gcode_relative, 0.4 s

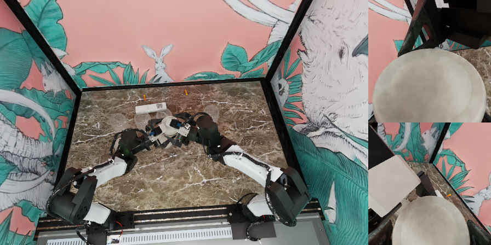R 324 15 255, 52 81 -27, 84 -43 33, 90. L 340 27 210, 51 -86 -7, -82 -46 -34, 84. Camera -82 -28 992, 49 -1 -87, -6 -100 -2

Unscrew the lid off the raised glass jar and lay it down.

T1 G91 G1 X2.1 Y-2.6 Z-9.3 A-2.9 B1.6 C3.3 S65.2
T2 G91 G1 X1.3 Y4.1 Z-9.2 A2.2 B2.7 C-2.6 S65.0
